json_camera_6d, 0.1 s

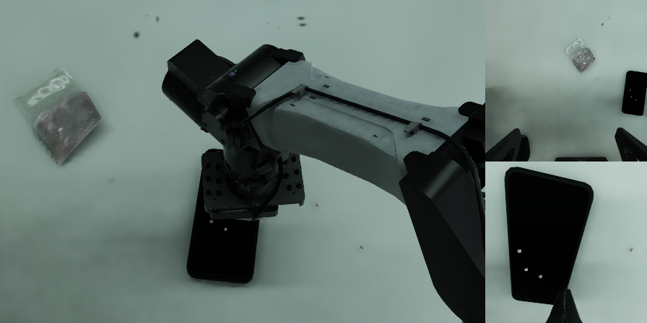R 10 56 839, 0 47 88, 100 -7 4, 2. L -276 -55 613, -4 2 100, 100 -3 4, 95. Camera 823, 0 -47 -88
{"right": {"position": [0.010, 0.056, 0.839], "rotation": [-0.082, -0.881, 0.467, 0.997, -0.071, 0.040], "gripper": 0.002}, "left": {"position": [-0.276, -0.055, 0.613], "rotation": [-0.032, -0.999, 0.022, 0.999, -0.031, 0.037], "gripper": 0.095}}

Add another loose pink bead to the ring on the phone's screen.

{"right": {"position": [-0.002, 0.057, 0.843], "rotation": [-0.056, -0.874, 0.483, 0.998, -0.053, 0.019], "gripper": 0.000}, "left": {"position": [-0.276, -0.055, 0.613], "rotation": [-0.032, -0.999, 0.022, 0.999, -0.032, 0.037], "gripper": 0.095}}
